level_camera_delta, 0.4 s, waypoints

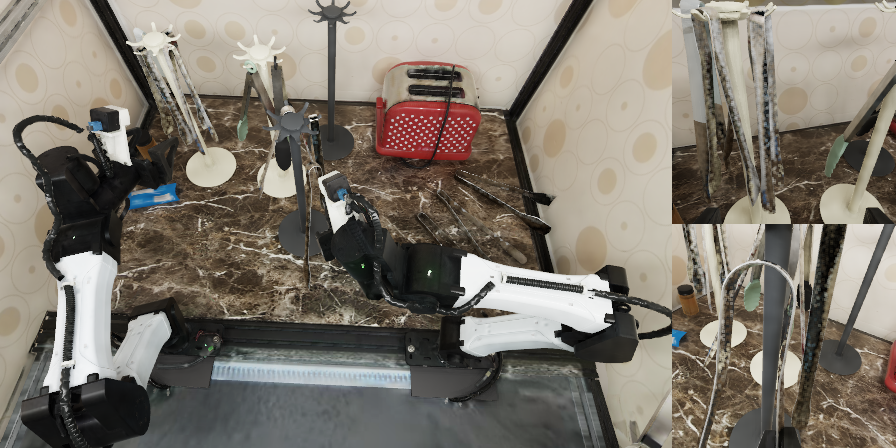R -2 549 339, -41 28 87, 89 -8 45, 3. L -332 540 472, 29 14 95, 96 -1 -29, 73. Camera 862, 2 88 48, 100 -2 0

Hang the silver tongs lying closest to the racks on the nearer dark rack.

R482447515527517523497 L500500500500500500499
